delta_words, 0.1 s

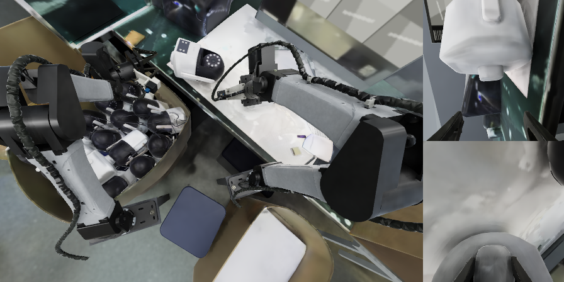R 189 486 339, 6 87 49, -22 -47 85, 38. L -159 485 442, 76 16 62, -12 99 -11, 68. Camera 558, 12 96 27, 99 -12 0

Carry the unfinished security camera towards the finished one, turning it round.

R right 3 down 15 near 26 tipnear 5 close 13 L right 0 tipaway 0 open 1
